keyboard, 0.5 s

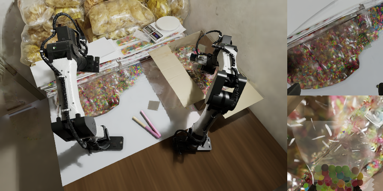R 333 754 591, -12 92 36, 38 -29 88, 40. L -264 590 474, 0 89 46, 100 1 -1, 94. Camera 896, -1 88 48, 100 1 0

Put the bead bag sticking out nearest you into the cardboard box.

R> a1 f39 s6 k4 e1 j2 x5
